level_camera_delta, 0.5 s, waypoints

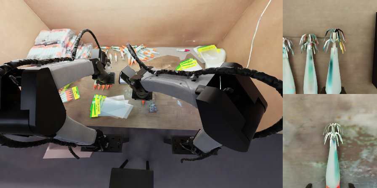R -13 534 215, 0 99 13, 100 1 -8, 38. L -214 538 322, 1 96 26, 100 -1 -2, 14. Camera 568, -4 91 40, 100 4 0

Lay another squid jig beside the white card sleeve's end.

R503516503498500498499 L500509493497500500493
